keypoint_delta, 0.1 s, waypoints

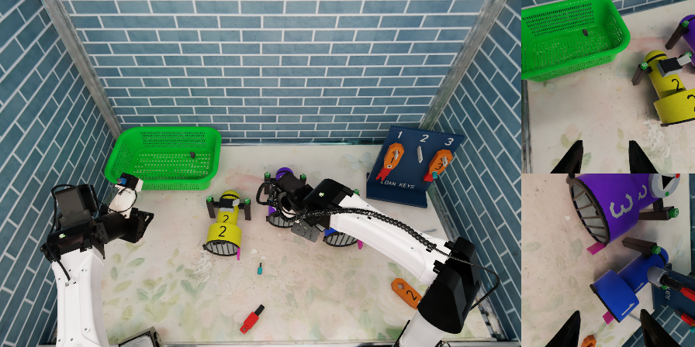R 132 705 411, 16 88 46, 42 -48 77, 56. L -299 660 398, 23 68 70, 95 0 -32, 40. Camera 886, 0 78 63, 100 0 0

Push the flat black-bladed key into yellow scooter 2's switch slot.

R465509475520502489512497501 L501499501503501498494500500
